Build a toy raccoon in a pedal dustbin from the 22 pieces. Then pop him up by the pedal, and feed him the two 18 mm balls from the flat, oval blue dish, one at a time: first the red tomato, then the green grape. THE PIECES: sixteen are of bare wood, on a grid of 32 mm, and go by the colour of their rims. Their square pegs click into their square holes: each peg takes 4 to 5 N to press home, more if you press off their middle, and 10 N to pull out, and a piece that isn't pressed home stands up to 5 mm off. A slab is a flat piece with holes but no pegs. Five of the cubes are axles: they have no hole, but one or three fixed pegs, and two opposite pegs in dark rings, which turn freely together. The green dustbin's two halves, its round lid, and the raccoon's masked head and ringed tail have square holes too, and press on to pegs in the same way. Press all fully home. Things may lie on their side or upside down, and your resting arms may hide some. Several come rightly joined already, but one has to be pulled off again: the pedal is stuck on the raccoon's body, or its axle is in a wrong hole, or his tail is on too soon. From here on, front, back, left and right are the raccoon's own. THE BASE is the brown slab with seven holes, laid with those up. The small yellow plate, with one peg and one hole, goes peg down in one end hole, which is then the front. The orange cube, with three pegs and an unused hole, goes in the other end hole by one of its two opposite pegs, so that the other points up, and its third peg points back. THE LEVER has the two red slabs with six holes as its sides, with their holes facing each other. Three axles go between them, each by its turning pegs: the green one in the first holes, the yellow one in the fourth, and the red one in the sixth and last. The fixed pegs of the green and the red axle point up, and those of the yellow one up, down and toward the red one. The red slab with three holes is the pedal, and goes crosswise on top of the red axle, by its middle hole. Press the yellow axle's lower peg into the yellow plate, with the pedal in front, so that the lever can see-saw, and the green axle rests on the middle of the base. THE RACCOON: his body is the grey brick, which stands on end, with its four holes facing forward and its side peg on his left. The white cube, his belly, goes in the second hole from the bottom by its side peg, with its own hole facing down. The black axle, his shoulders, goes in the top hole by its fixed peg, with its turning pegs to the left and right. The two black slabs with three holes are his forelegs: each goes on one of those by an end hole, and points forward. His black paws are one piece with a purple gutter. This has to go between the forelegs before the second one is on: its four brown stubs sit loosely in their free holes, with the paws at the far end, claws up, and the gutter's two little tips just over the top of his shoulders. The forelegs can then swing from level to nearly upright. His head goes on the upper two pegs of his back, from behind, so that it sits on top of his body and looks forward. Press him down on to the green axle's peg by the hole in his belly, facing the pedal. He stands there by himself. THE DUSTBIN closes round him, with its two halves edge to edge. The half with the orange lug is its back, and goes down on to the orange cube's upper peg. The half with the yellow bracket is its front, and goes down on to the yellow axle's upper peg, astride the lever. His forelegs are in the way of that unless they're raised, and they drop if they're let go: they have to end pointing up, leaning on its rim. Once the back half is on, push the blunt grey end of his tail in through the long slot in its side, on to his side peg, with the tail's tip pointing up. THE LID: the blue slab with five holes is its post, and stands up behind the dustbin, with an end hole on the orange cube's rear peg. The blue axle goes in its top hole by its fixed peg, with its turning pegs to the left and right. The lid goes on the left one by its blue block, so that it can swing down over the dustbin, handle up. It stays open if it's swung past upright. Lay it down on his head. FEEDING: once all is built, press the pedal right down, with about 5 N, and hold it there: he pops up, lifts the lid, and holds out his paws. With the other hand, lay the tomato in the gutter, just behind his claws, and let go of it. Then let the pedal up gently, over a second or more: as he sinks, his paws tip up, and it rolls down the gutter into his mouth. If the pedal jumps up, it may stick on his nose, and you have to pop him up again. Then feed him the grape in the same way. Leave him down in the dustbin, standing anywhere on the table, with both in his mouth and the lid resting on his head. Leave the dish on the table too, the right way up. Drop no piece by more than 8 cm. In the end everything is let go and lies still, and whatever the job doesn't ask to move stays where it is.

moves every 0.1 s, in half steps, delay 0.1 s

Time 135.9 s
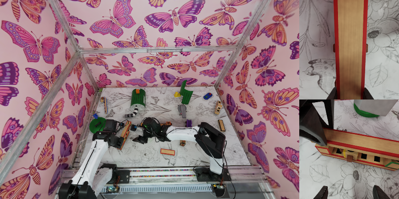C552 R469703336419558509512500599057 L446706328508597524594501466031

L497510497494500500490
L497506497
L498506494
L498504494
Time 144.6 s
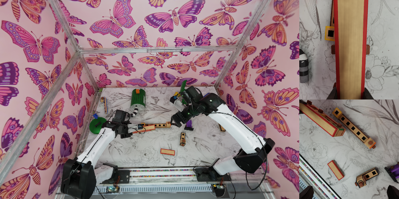C552 R535661344462590519571516568094 L468700346532589533510532406031

R525498492499508496500 L595448565555544481490
R523494493499506496500 L600446561556542479490
R523494493499506496500 L604442554556540477490
R523492493501506498500 L608438551557538474490
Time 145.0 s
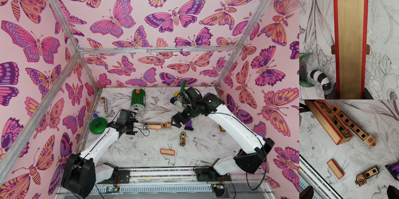C552 R536663344463591519572516567094 L479698353542580543493550414031

R523492493501506498500 L610430544558536472490
R523492493501506498500 L609424536558536470490
R522490495501506498500 L611414527559536467490
R520490496501506498500 L611408521559536467490
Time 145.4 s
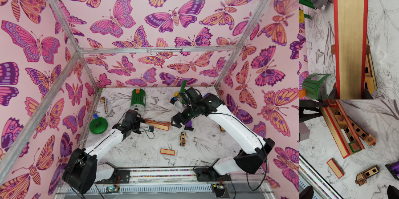C552 R536663344463591518572516567094 L491696356553569549485564425031

R520492496499506498500 L605404510558534465490
R517494495499506496500 L601400503558534465490
R515494495 L593398495556530464490
R515494495 L585396491554530465490
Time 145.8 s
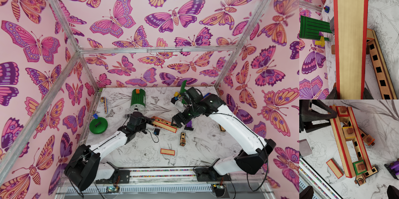C552 R536662344463591519573515567094 L504691357567553552481580442031

R513494496 L575398485550526466490
R513494496 L566402484546524467490
R513494496 L548414487537518472490
R513494496 L542420487532518474490
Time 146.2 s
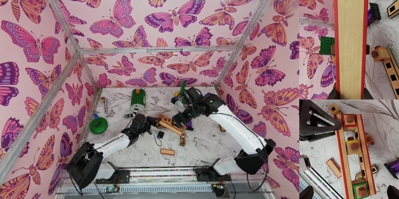C552 R537663344464591519573515566094 L515684354578536551484590460031

R513494496 L536424487530516474490
R513494496 L535430485528516477490
R513494496 L532434482527514477490
R513494496 L527436486525512480490
